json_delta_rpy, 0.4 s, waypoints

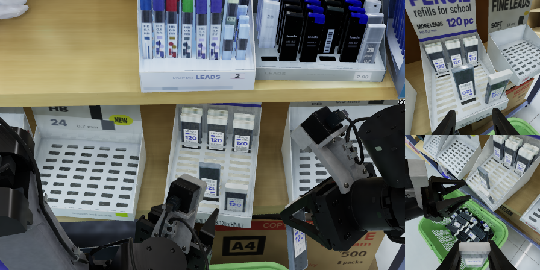R 125 -118 163, 40 63 -67, 67 -70 -25, 32. L 180 4 80, 88 -44 -19, -46 -89 -5, 44. Camera -251 9 717, 67 -1 -74, -1 -100 1

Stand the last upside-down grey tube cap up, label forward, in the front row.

{"right": {"position": {"x": 1.5, "y": -1.1, "z": 3.0}, "rotation": {"roll": 0.4, "pitch": -0.5, "yaw": -0.9}, "grip": 0.30}, "left": {"position": {"x": 5.8, "y": 0.1, "z": 11.4}, "rotation": {"roll": -4.0, "pitch": -0.9, "yaw": 2.5}, "grip": 0.47}}
